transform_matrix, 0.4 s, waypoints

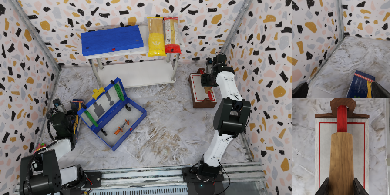R 471 -394 130, 42 -3 -91, -6 -100 1, 34. L 349 412 143, 89 41 -21, 40 -91 -7, 95. Camera -121 -12 949, 53 -3 -85, -5 -100 0
right matrix: 0.905 -0.056 0.421 0.471 -0.048 -0.998 -0.030 -0.394 0.422 0.007 -0.906 0.130; gripper: 0.034
left matrix: 0.224 0.401 0.888 0.349 0.022 -0.913 0.407 0.412 0.974 -0.071 -0.213 0.143; gripper: 0.095

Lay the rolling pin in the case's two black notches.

right matrix: 0.876 0.202 0.438 0.441 0.193 -0.979 0.066 -0.352 0.442 0.027 -0.897 0.161; gripper: 0.000
left matrix: 0.221 0.401 0.889 0.349 0.022 -0.913 0.407 0.412 0.975 -0.071 -0.211 0.143
